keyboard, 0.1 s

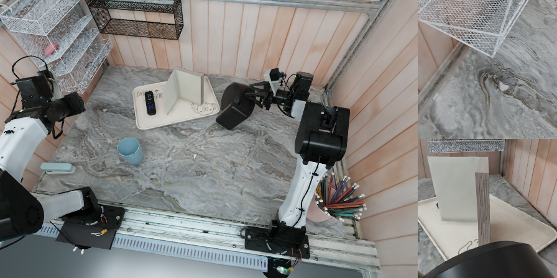R 163 593 592, -92 7 38, 38 -1 93, 45. L -483 564 502, -23 61 76, 94 -5 32, 65. Camera 760, 0 85 53, 100 0 0

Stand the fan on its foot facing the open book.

R> x4 L> x1
